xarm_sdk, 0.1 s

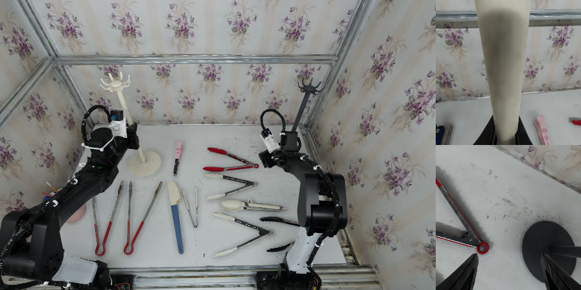R 481 -300 107, 70 17 -70, 42 -89 20, 70. L 469 233 287, 98 -15 -13, -15 -99 0, 17. Camera -136 -58 891, 65 -2 -76, -2 -100 2
right.set_servo_cartesian([480.5, -300.5, 107.1, 164.1, -43.6, 36.1])
right.set_gripper_position(633)
left.set_servo_cartesian([469.3, 232.7, 286.9, -178.9, -82.3, -9.6])
left.set_gripper_position(153)

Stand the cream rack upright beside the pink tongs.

right.set_servo_cartesian([486.0, -333.5, 156.5, 156.8, -56.9, 29.0])
right.set_gripper_position(641)
left.set_servo_cartesian([469.1, 231.2, 293.9, -180.4, -83.9, -8.1])
left.set_gripper_position(0)
